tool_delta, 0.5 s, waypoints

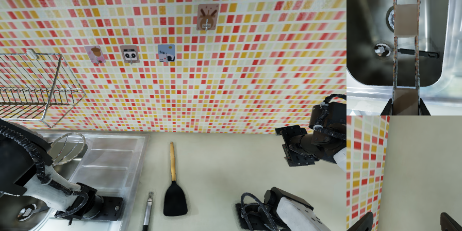R 408 407 256, 25 83 50, 11 49 -86, 80. L -566 442 136, -17 99 -1, 97 17 -19, 26. Camera 565, -2 68 73, 100 3 0

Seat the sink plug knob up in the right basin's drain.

R497508498496499500501 L478452544496500496474
